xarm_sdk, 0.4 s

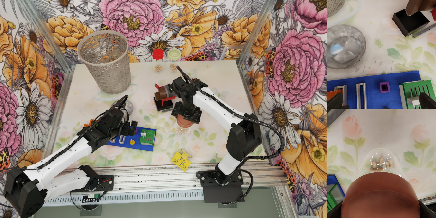R 252 -144 146, 2 1 -100, -38 -92 -1, 83. L 248 138 143, 63 -29 -72, -31 -94 10, 95. Camera -155 -19 937, 51 -2 -86, -4 -100 0
right.set_servo_cartesian([252.4, -143.6, 146.4, -179.2, -0.9, -22.6])
right.set_gripper_position(741)
left.set_servo_cartesian([248.0, 138.0, 142.7, 172.1, -43.3, -13.0])
left.set_gripper_position(845)

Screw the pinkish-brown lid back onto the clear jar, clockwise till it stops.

right.set_servo_cartesian([252.6, -141.5, 141.1, -179.6, -0.5, -22.5])
right.set_gripper_position(705)
left.set_servo_cartesian([238.7, 17.7, 171.6, 191.7, -67.1, -51.9])
left.set_gripper_position(849)
